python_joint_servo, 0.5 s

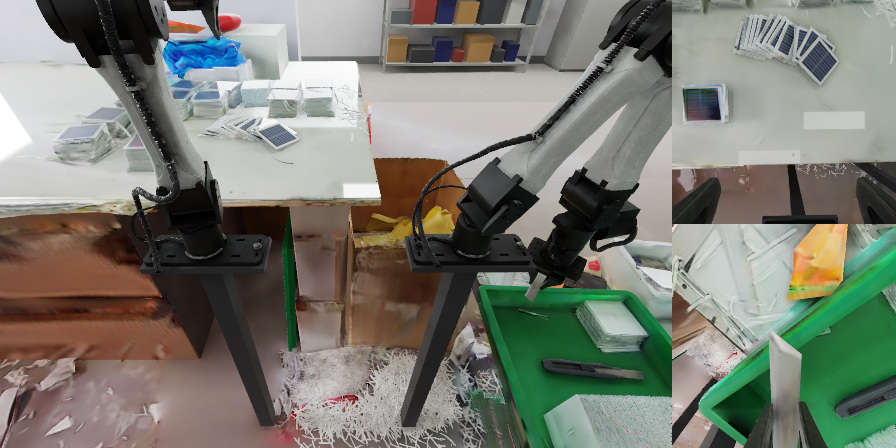R joints -79 122 29 7 -5 -38, 56 -444 643, 9 -4 -99, -66 -75 -3, 18. L joints 12 78 97 -84 7 11, 276 270 1091, 45 -2 -89, -1 -100 2, 94. Camera -413 4 1205, 77 0 -64, 0 -100 0
right.servo_j([-1.374, 2.138, 0.507, 0.115, -0.087, -0.660])
right.gripper.move(0.018)
left.servo_j([0.217, 1.354, 1.698, -1.464, 0.121, 0.194])
left.gripper.move(0.094)

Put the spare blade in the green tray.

right.servo_j([-1.525, 2.101, 0.463, 0.193, -0.047, -0.312])
right.gripper.move(0.000)
